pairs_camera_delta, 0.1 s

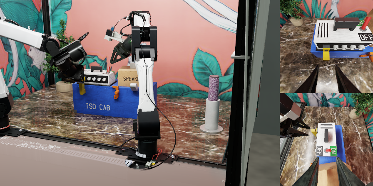R -114 -145 1500, -68 63 38, 28 -25 93, 41. L -266 -52 1456, 21 42 88, 96 8 -27, 42. Camera 518, 0 -96 -27

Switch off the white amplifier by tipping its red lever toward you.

R: position x=+0 y=+2 z=+2 rotation rx=+0.1 ry=+0.3 rz=-0.1 grip=-1 | L: position x=+0 y=+0 z=+0 grip=-1
